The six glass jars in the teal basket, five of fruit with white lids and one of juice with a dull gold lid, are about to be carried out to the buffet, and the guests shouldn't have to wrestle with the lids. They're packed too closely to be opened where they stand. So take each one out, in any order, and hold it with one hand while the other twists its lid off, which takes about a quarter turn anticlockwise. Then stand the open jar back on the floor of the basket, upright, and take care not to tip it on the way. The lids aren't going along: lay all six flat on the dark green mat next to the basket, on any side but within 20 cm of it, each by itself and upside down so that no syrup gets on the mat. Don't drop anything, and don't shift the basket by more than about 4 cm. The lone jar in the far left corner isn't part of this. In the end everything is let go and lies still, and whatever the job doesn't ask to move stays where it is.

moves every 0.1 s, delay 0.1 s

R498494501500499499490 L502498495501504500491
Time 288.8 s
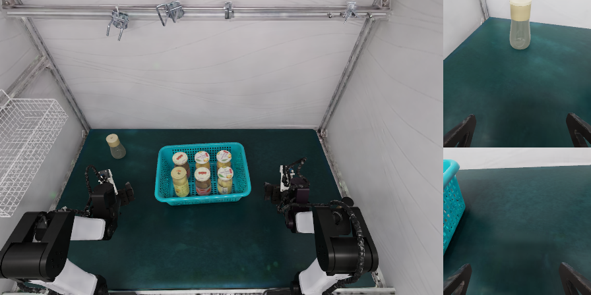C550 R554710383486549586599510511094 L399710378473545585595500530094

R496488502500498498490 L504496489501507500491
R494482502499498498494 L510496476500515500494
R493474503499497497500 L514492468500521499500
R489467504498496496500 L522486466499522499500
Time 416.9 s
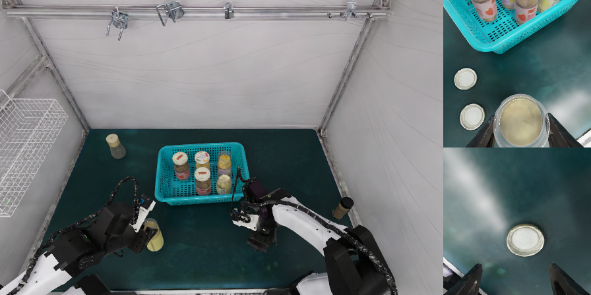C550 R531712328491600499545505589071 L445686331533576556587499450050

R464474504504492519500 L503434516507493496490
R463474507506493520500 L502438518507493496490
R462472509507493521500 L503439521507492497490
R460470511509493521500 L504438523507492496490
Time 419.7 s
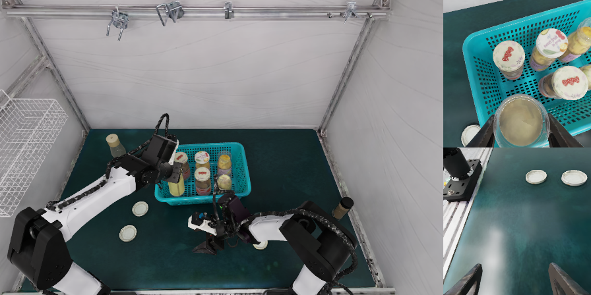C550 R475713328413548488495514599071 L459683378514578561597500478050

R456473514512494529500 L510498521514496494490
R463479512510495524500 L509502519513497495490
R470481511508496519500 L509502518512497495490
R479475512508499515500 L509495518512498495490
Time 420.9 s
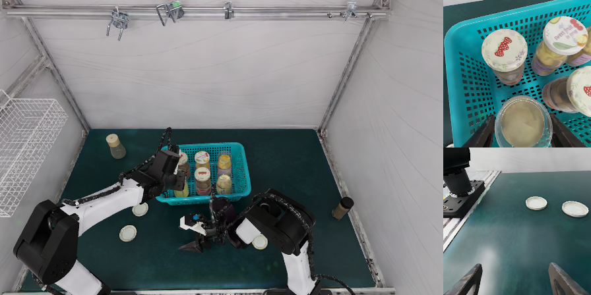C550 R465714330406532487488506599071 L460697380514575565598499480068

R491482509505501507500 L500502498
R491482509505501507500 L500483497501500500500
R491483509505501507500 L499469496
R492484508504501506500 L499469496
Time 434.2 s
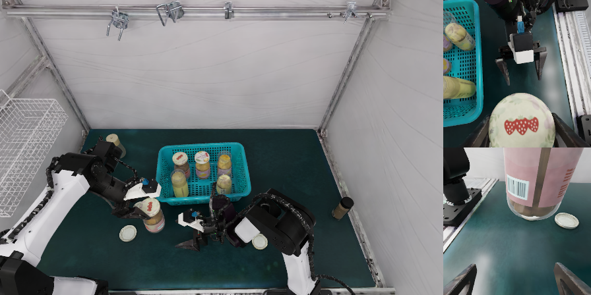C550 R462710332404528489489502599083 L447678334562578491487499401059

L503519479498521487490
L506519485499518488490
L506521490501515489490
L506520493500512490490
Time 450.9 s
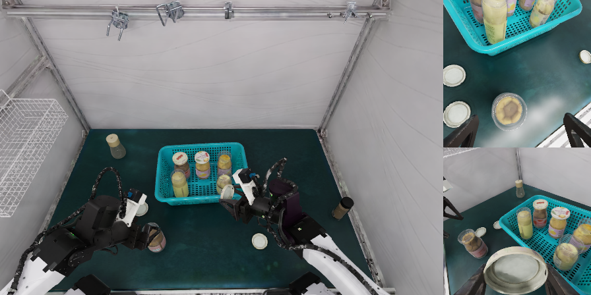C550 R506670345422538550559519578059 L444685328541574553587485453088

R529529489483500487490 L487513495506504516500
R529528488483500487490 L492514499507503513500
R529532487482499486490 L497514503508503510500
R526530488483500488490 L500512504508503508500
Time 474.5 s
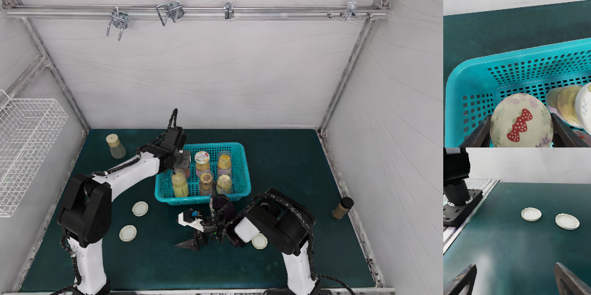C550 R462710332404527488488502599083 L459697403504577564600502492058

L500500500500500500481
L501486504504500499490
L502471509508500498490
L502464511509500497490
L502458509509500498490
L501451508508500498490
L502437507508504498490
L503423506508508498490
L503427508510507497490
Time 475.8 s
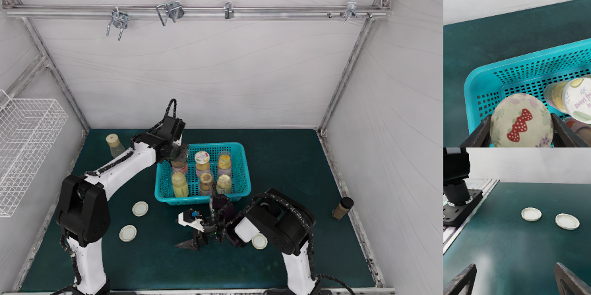C550 R462710332404527488488502599083 L459686402507581558598504482058

L506417501512516495490
L507422499508520496490
L508420498504525497490
L507419494507525496490
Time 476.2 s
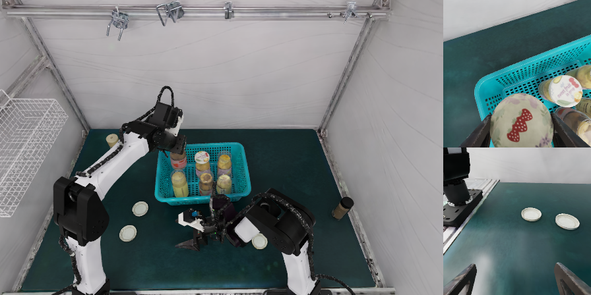C550 R462710332404527488488502599083 L459667405519579558594503465058

L505430485508525496490
L503442471506524497490
L505451472505520496490
L505447466510522494490
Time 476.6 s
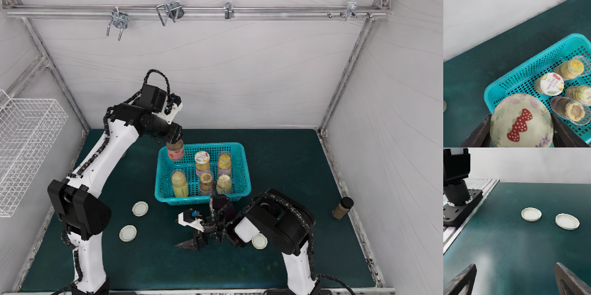C550 R462710332404527488488502599083 L458662401526582551587502451058

L503445460515524492490
L502446461515522492490
L503446459516522491490
L505449461517523490490
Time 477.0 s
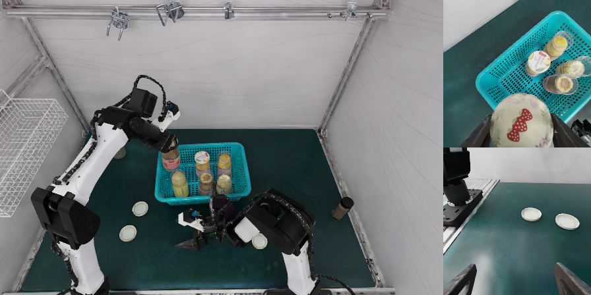C550 R462710332404527488488502599083 L456660390535582545578501438058

L505460457514524491490
L504464454511525492490
L505464453511526492490
L505467451510526492490
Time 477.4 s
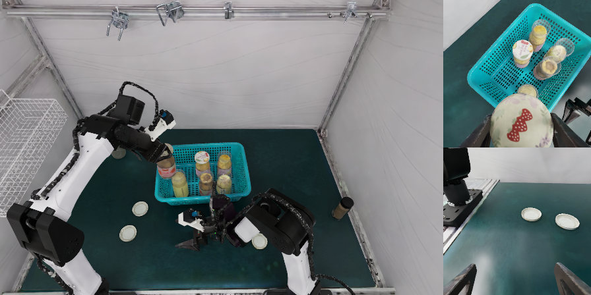C550 R462710332404527488488502599083 L453660377545581538564500423058

L504469446509526491490
L504471444508527491490
L505472446507526491490
L505473445507526490490
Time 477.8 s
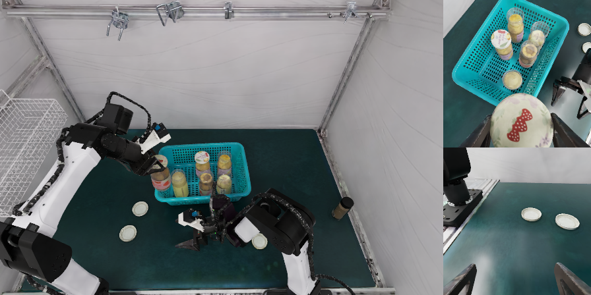C550 R462710332404527488488502599083 L451660365551581529551499414058

L505475443506526490490
L505476443505525490490
L505480442505527489490
L506485441504528488490
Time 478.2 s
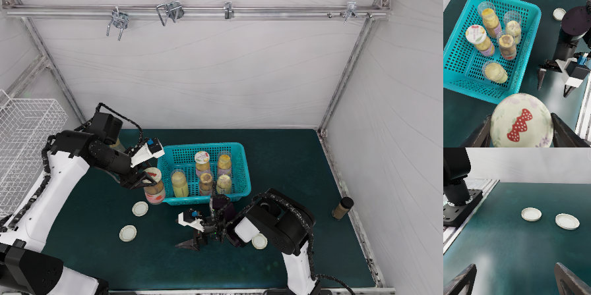C550 R462710332404527488488502599083 L448660353556581519533499406058

L507486449504525488490
L508494452504526488490
L509501455504527488490
L509498463504522488490
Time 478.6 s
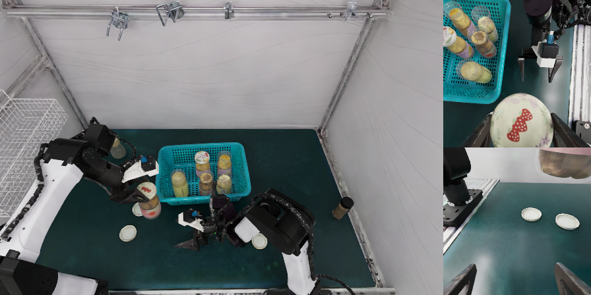C550 R462710332404527488488502599083 L446665342559581506513498401058

L510503469502522488490
L511508476502521487490
L511512478501521486490
L511518480501521487490
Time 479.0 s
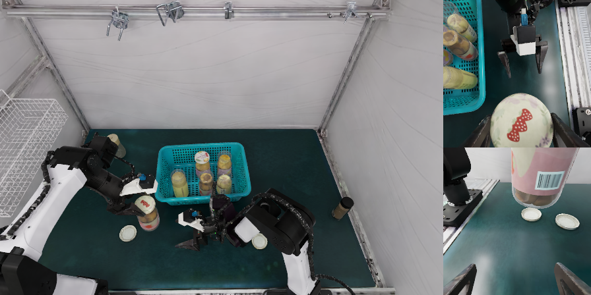C550 R462710332404527488488502599083 L445674336558581494494497400058

L511520484502520487490
L511520485503519488490
L511522485502518489490
L510523486501517490490
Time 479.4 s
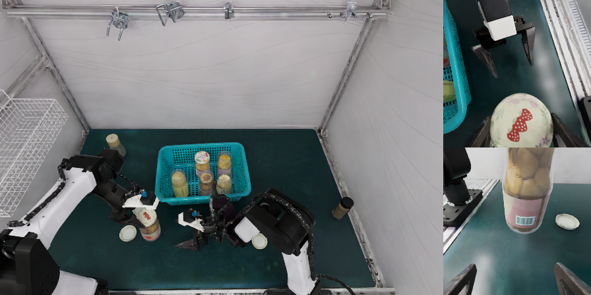C550 R462710332404527488488502599083 L444686333557580484476498403058

L510518487500514490490
L509516487498512491490
L509514487497510492490
R495500499500499501500 L509508487496508492490
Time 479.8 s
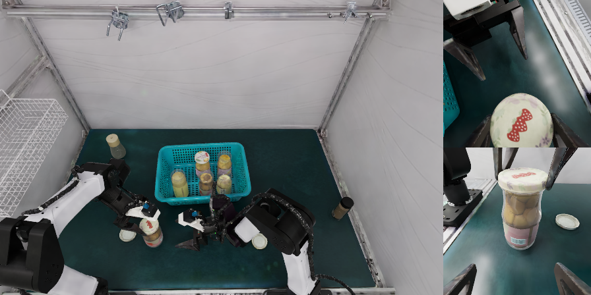C550 R462710332404527488488502599083 L444697332556580478464499407058

R490500498500498502500 L509503486495506493490
R476502495499493507500 L507502487495504495490
R464501492498489511500 L505507487495503496490
R469499493499490510500 L505507487494503497490
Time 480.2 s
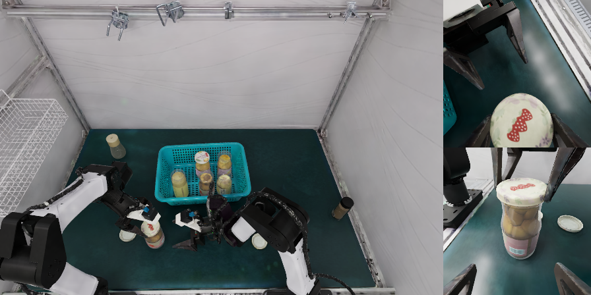C550 R457713332404524484484503599083 L445698331558578477461501408058

R469495491498489511500 L503511487494503499490
R466493490498487513500 L499515487494503501490
R472494492499489511500 L499515487494503502490
R480498491498491507500 L498515485493503502490
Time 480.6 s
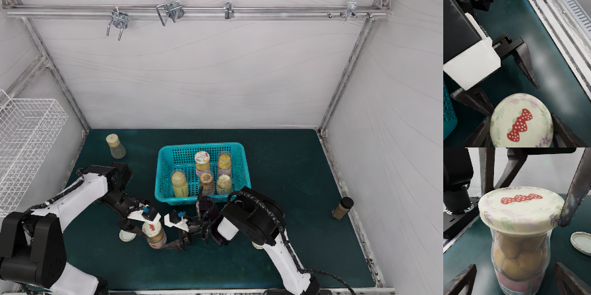C550 R445715331405514473473502596083 L446698331560577476461502408058

R488497492498493505500 L498515485493503502490
R491496495499495504460 L498515485493503502490
R495499495499497503460 L497515485493503503490
R501499496499502501477 L499512487493495502490
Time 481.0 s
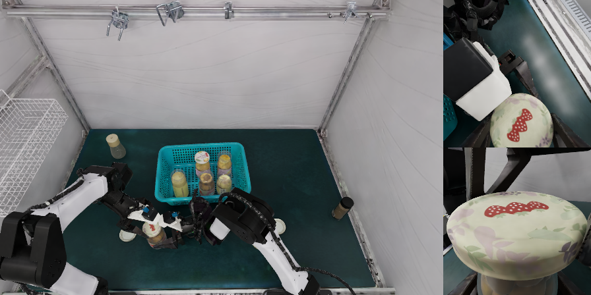C550 R442714331405511471471501596061 L446698331560577476461502408058

R503498497499507500482 L500509489494487501490
R503495498499510501482 L500508490494479501490
R502492501500512501482 L499508493494474501490
R501494503499513500490 L499508496493471501490
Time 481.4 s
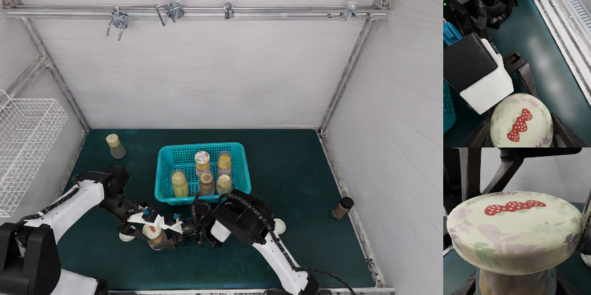C550 R443714329404510475475500597062 L446698330563576486474504403058

R501496504498514499490 L499507498493469501490
R501498505498515499490 L498507499493469501490
R501500505498515499490 L498506499493468502490
R502501505498515498490 L498506500493468502490
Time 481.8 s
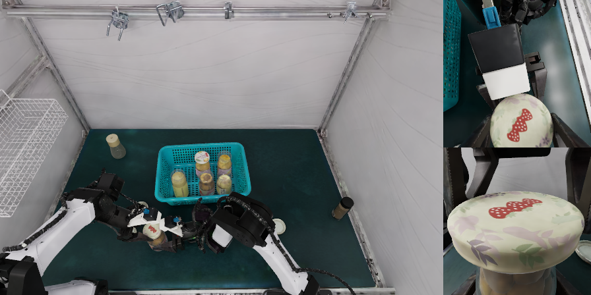C550 R443714329402510484484501599062 L447698330566575504503503400058

R503503505498515498490 L497505501493468502490
R503504505498515497490 L497505501493468501490
R503505505498514497490 L496504501494468501490
R502504507499514497490 L496504501495467501490
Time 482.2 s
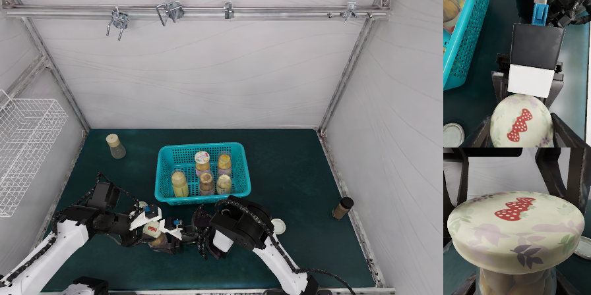C550 R443714330401510495495501600062 L447698330561576522531502405058

R501503508499514498490 L496503502495467501490
R499501504499512499490 L495503502496467500490
R498499501499509499490 L494503502496468500490
R499499500500506499490 L494492498495479500490
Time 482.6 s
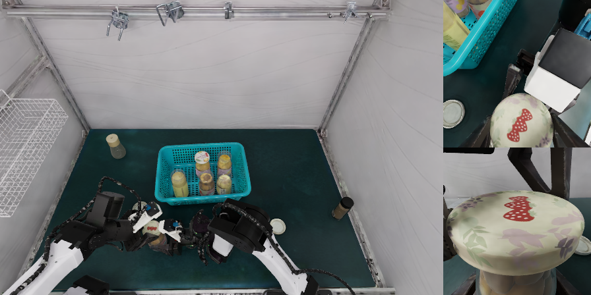C550 R442714330401510504504501600062 L446698331550577539558504419058

R500500499500504499490 L495482494494489500490
L497481493495496499490
R502500500 L494477494499501496490
R503500500 L491479494502503493490
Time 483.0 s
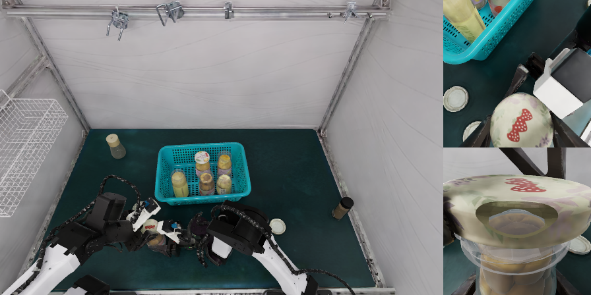C550 R441714330401510506506501600062 L444695331546579541566501425058

R503500500 L492477493504505491490
R503500500 L500476492505508491490
R503500500499501499531 L505477492505509491490
R503500500499501499531 L506479494505507492490
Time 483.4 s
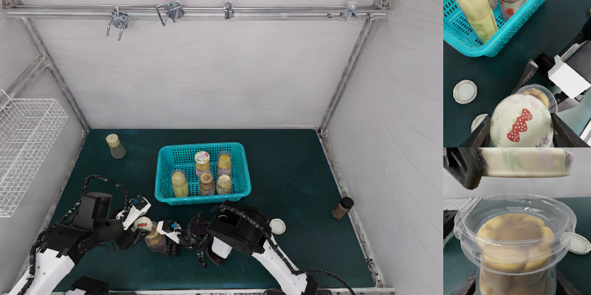C550 R442715330401511507507501600079 L439692332549575544567500426058

R502499500500501499524 L505479495505506492490
R500494500 L504478496506505492490
R500493500 L503478497506504492490
R500492499 L504478497506504493490
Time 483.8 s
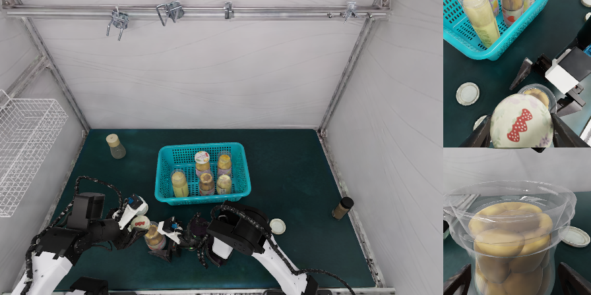C550 R442716331401513508508502600091 L438690332551572548568500427058

R500491499 L506480496505505494490
R499491499 L507483495504505494490
R499490499501499503500 L508484495504505495490
R499490499501499503500 L508485495503505495490
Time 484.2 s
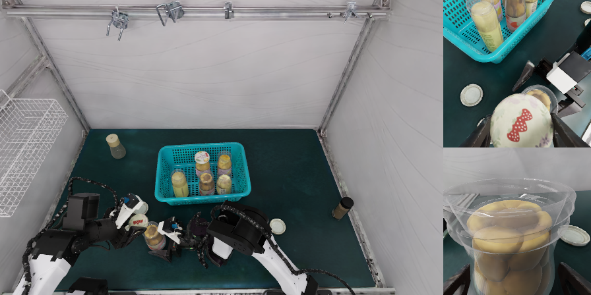C550 R442717331401513508509502600091 L437689332552570549569500427058

R499490499501499503500 L508486494503505496490
R499490499502499503500 L508487495503505496490
R499490499502499503500 L507486495503505496490
R499490499502499503500 L507487495502505496490
R499490499501499503500 L507487495502505496490
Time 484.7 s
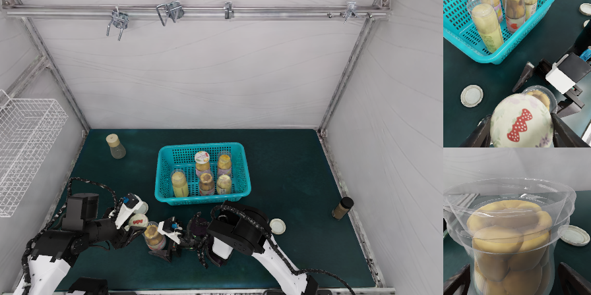C550 R442717331401513508509502600091 L437688332552570549568500427058

R499490499501499503500 L508486495503505496490
R499490499501499503500 L508486495503505496490
R499490499502499503500 L508486495503505496490
R499490499502499503500 L508486495503505496490
R499491499502499503500 L507486495503505496490
R499491499 L508486495503505496490
R499491499 L508486495503505496490
R499491499 L507486495503504496490
R499491499 L507486495503504496490
R499491499 L507486495503504496490
R499491499 L507487495502504496490
R500493499 L507487495502504496490
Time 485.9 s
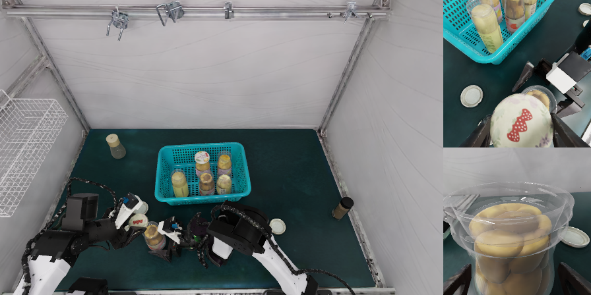C550 R442715331401511508508501600091 L437688332553569549568500427058

R500496499 L507487495502504496490
L507487495503504496490
L507487495502504496490
L507487495502504496490
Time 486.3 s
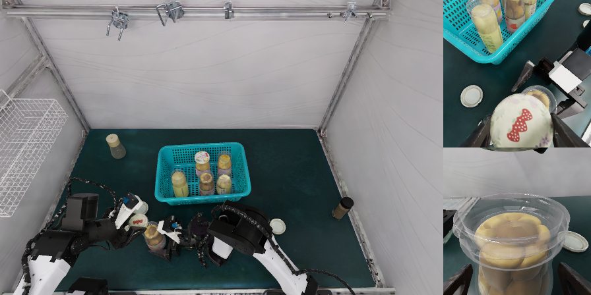C550 R442714330401510508508501600091 L437688332553569549568500427058

L507488495502504496490
R505499499 L511476499502502490490
R510496498499499499500 L515465503502501484490
R520488500500503499500 L518458507500497478490
R527480502500507500500 L518454510498494474490
R532475504499509498500 L518456510496492472490
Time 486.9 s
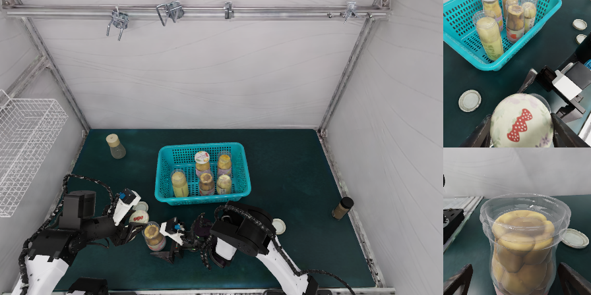C550 R447711327401512507507502600091 L440682334558563551571490431058

R533473507497510496500 L516455511494492471490
R527469508497510496500 L516454509495493471490
R521470508496509495500 L515454509495494472490
R515484508495507494500 L513460505497497477490
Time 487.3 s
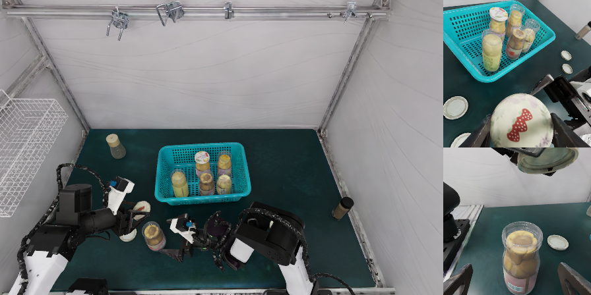C550 R456693327401507513513499599091 L442674338566553554574465443058

R510489510496505496500 L512462504497499479490
R507490513496504499500 L511463503498500481490
R505483513498503502500 L511462503498500481490
R503483512498502503500 L510465501500501484490
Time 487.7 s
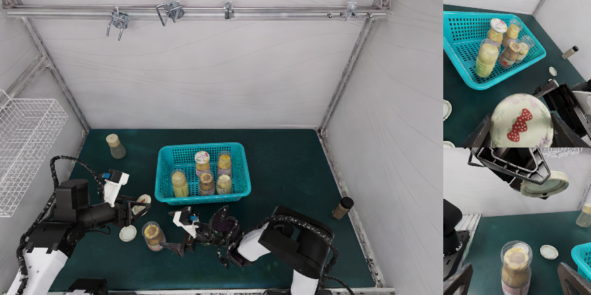C550 R458686328401504516516499599091 L444670340570547554571451450058

R502475513500502507500 L510464500499501484490
R500470516502502509500 L509463500499501483490
R499460519504502513500 L509461501498501481490
R498463516504502512500 L508466500500502485490
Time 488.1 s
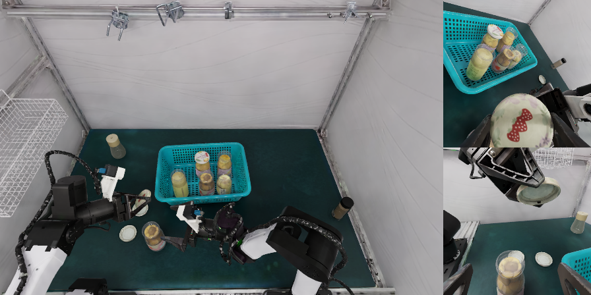C550 R459679331402497517517498598091 L445665342573541554566439457058

R499459517505502515500 L509465499499503484490
R500457518505502516500 L509462498498503483490
R500456520505502516500 L509461498497502482490
R493458527504504516500 L509457498495503480490
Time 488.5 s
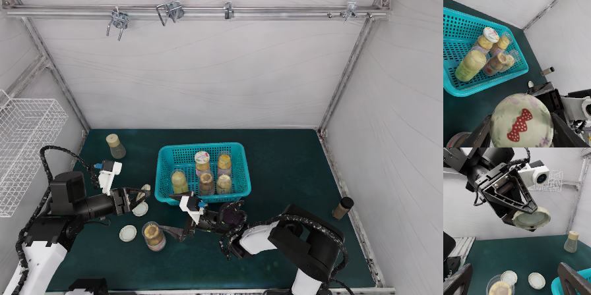C550 R459666335403481517519493598091 L446661344576536554559427465058

R486463533502506514500 L509454497494503478490
R472476532500506508500 L508453497493504477490
R464489529499506503500 L508455496493505478490
R466500523497506499500 L507461494495505482490
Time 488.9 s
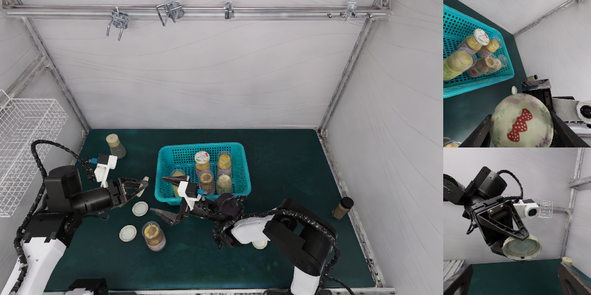C550 R453652341408466518522489597091 L446653345581527553544414476058

R466507518496505497500 L506467494498505487490
R469509516495504496500 L505473493501505491490
R475510516496504496500 L505477493503505494490
R481508515496504497500 L503484494503504497490
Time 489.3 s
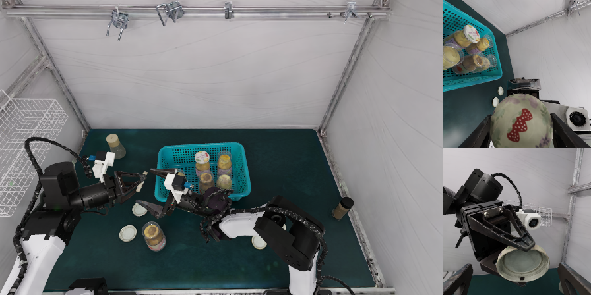C550 R445649343408464518523490597091 L447650346583522551536408482058

R485508512497504497500 L502489494503503499490
R489506510497503498500 L502490494503503499490
R492505508497503499500 L503489494504503499490
R495506508497502499500 L503489493504503499490
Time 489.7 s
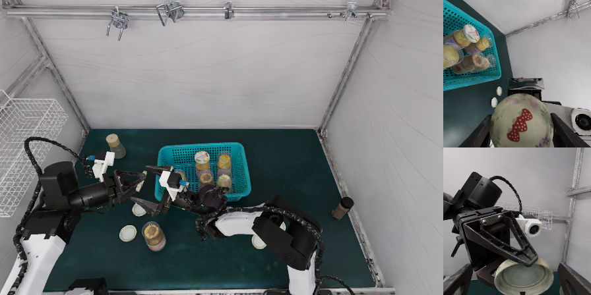C550 R444647343409463518523490597091 L447650346583522552535408483058

R496504508497502499500 L503489493504503499490
R498502507497502500500 L503489494504503500490
R499499506498502501500 L503489494504503500490
R500498505498502501500 L503489493504503500490
R500498505498502501500 L503489493504503500490
R499499505497502501500 L503489494504503500490
R499499505497502501500 L503489493504503500490
R499499506497502500500 L503489493504503500490
R499499506497502500500 L503489493504503500490
R499499506497502500500 L503489493504503500490
R499500505497502500500 L503489493504503500490
R499500505497502500500 L503489494504503500490
R499500505498502500500 L503490494504503500490
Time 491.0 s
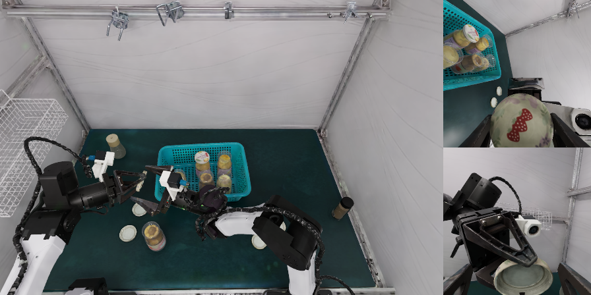C550 R444647343409463518524490597091 L447648346583521552536409481058

R499500505 L502494495502503499490
R499500505 L502497496501503499490
R499500505 L503497496501503499490
R499500505 L502497497
